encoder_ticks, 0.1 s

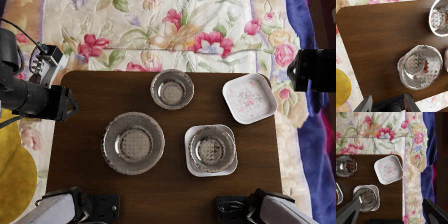R joints -14 76 98 -85 -7 -11, 271 -272 314, 45 2 -89, -1 -100 -3, 92. L joints 12 76 73 -81 15 19, 228 238 192, 13 -23 -96, -15 -97 21, 46. Camera 64 7 747, 27 -1 -96, 1 -100 1
1892,2916,3166,1078,1973,1924,92,2182,2909,2874,1122,2220,2268,46

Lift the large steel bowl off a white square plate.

1892,2916,3166,1078,1973,1924,92,2184,2926,2791,1148,2278,2321,46
